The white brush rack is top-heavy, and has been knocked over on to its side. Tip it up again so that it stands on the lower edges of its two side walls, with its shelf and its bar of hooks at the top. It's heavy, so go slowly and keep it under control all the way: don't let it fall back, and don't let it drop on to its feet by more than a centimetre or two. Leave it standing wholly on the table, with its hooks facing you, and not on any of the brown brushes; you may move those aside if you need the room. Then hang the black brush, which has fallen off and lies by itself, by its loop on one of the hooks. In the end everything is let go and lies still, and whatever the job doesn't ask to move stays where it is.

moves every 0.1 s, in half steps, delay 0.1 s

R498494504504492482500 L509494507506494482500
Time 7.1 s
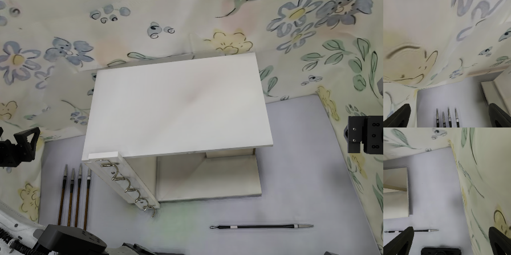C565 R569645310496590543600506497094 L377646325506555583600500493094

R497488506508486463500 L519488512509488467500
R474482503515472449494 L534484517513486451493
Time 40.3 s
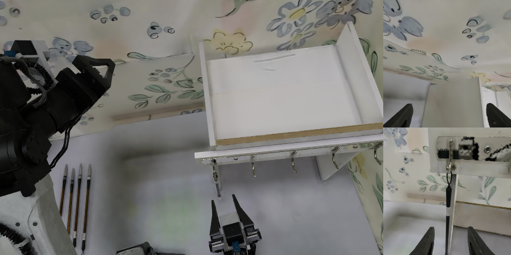C565 R492655279472504596596498528042 L442611333527551582576436515088

hold
hold
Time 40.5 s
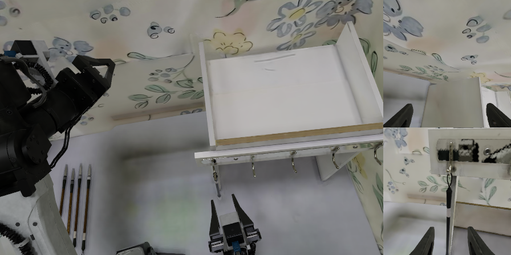C565 R492655279472503596596499528042 L442611333527551582576436515088

hold
hold
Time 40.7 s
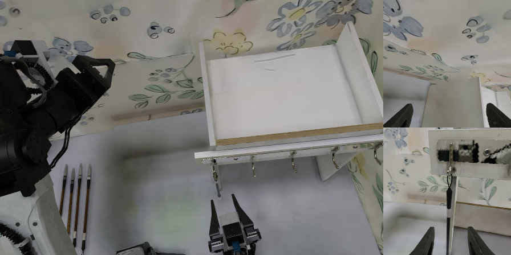C565 R492655279472503596596499528042 L442611333527551582576436515088

hold
hold
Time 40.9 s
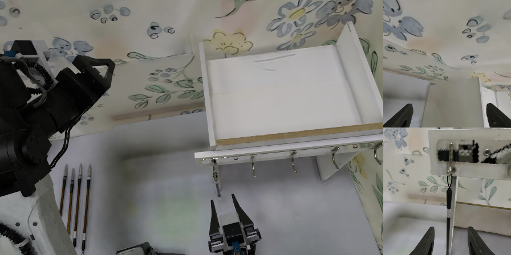C565 R492655279472503596596499528042 L442611333527551582576436515088

hold
hold
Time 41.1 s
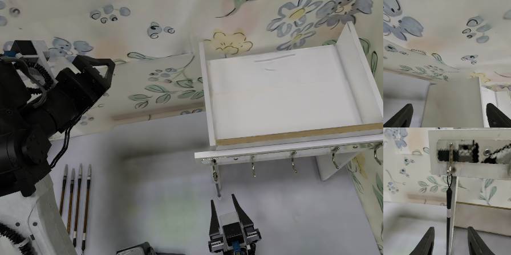C565 R492655279472503596596499528042 L442611333527551582576436515088

hold
hold
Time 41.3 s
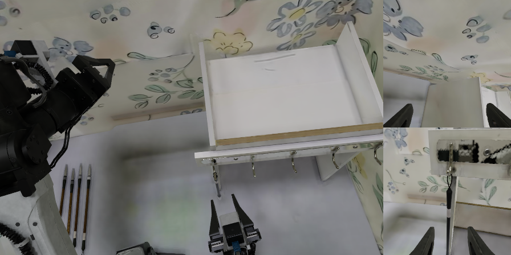C565 R492655279472503596596499528042 L442611333527551582576436515088

hold
hold
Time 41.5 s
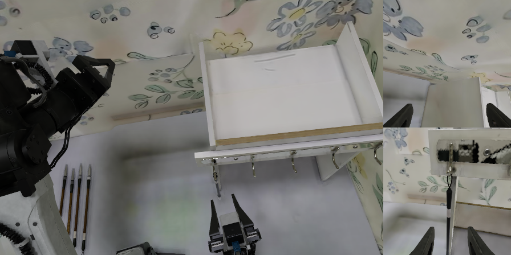C565 R492655279472503596596499528042 L442611333527551582576436515088

hold
hold
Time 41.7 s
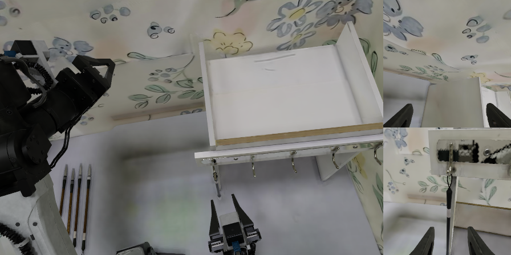C565 R492655279472503596596499528042 L442611333527551582576436515088

done
